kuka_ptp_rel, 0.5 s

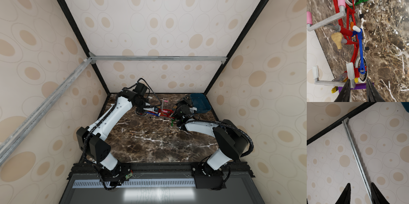R joints 36 99 51 67 67 99, 418 -196 294, 84 -53 12, 32 32 -89, 32. L joints -28 96 97 -64 7 84, 347 100 245, 34 -32 -89, -84 32 -43, 25. Camera -55 63 793, 65 -1 -76, -1 -100 1

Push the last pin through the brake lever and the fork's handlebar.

R: PTP_REL {A1 -7.41, A2 1.19, A3 -1.95, A4 1.70, A5 -2.05, A6 -0.85}
R: GRIP(32.9)
L: PTP_REL {A1 -10.49, A2 -2.50, A3 -6.61, A4 8.71, A5 -8.04, A6 -5.93}
L: GRIP(24.5)
